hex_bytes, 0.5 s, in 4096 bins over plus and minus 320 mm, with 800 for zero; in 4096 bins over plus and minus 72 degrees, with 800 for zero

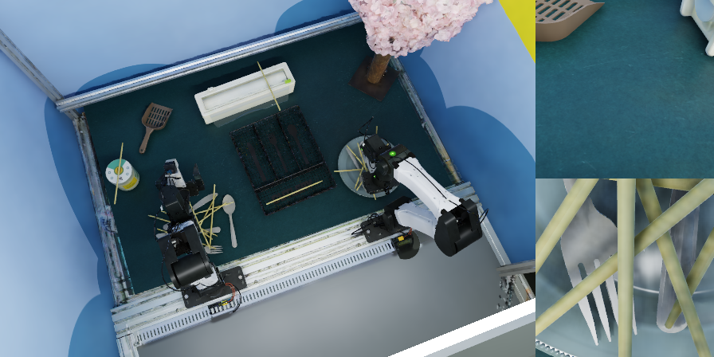R 342 1302 378, 1 100 -4, 97 0 24, 15. L -284 1292 434, -11 39 91, 98 -9 16, 93. Camera 1364, 0 95 30, 100 0 0

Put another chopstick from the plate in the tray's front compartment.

80F7FA8637F87EF80AD71800800800800800800000
